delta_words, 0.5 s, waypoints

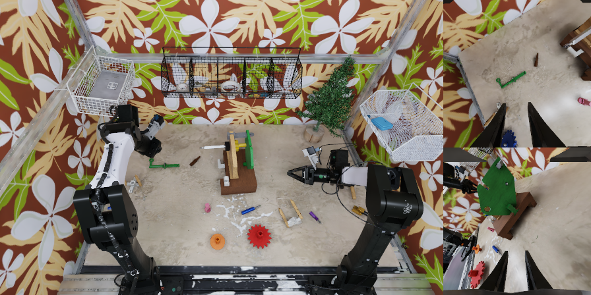R 284 782 522, -90 30 30, 43 65 63, 27. L -250 666 558, 16 84 51, 87 12 -48, 31. Camera 874, 0 77 64, 100 0 0

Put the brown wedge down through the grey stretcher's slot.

R right 0 open 1 L right 98 down 138 away 64 tipnear 6 cw 8 tipright 6 open 1
